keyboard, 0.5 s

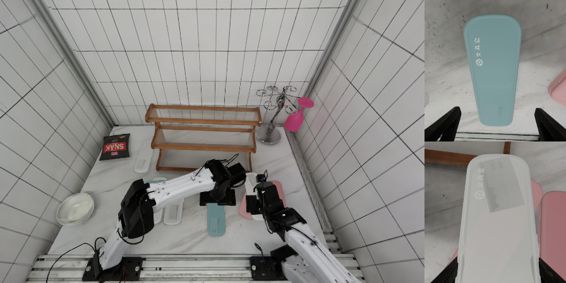R 192 723 292, -4 79 61, 100 0 7, 72. L 22 716 273, 0 100 0, 100 0 0, 91. Camera 791, 0 76 65, 100 0 0

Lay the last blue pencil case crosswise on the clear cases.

R> x41 L> a1 f13
